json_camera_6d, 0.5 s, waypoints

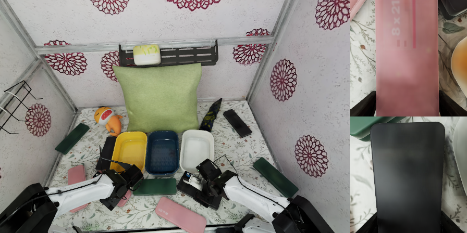R 114 342 774, -25 53 81, 46 -67 58, 70. L -268 345 783, -34 42 84, 53 -65 54, 76. Camera 832, -3 -65 -76
{"right": {"position": [0.114, 0.342, 0.774], "rotation": [-0.851, -0.520, 0.079, 0.465, -0.673, 0.575], "gripper": 0.070}, "left": {"position": [-0.268, 0.345, 0.783], "rotation": [-0.779, -0.626, 0.001, 0.526, -0.653, 0.545], "gripper": 0.076}}

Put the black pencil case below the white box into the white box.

{"right": {"position": [0.122, 0.319, 0.701], "rotation": [-0.850, -0.519, 0.095, 0.472, -0.667, 0.576], "gripper": 0.030}, "left": {"position": [-0.280, 0.288, 0.700], "rotation": [-0.773, -0.634, 0.008, 0.526, -0.634, 0.567], "gripper": 0.035}}
